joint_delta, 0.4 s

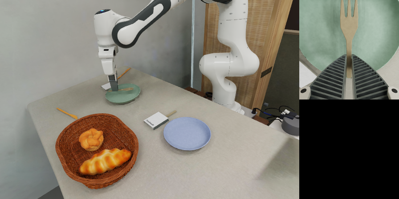R joints 38 -9 -78 -121 -11 124 -134, 417 -375 52, 6 -5 -100, 58 82 -1, 9. Camera 745 412 514, -47 -69 -56, -78 62 -11

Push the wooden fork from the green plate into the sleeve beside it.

R494500504515507470525497
